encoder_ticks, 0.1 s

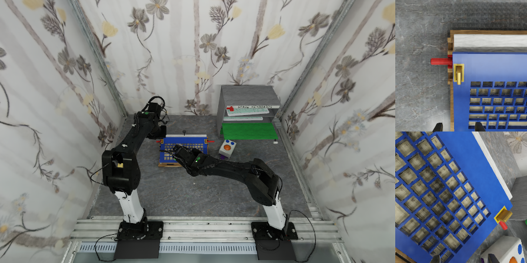R joints 60 120 91 -29 45 -9, 349 63 117, 78 -4 -62, 51 -54 67, 35. L joints -7 107 97 -59 -1 -8, 426 262 162, 33 0 -94, 2 -100 1, 25. Camera -107 61 878, 63 -1 -78, 0 -100 2
2728,3418,3079,1715,2555,1944,35,1967,3262,3146,1376,2035,1955,25

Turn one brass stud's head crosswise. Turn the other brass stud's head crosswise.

2673,3413,3142,1620,2466,2079,35,1967,3262,3146,1376,2035,1955,25
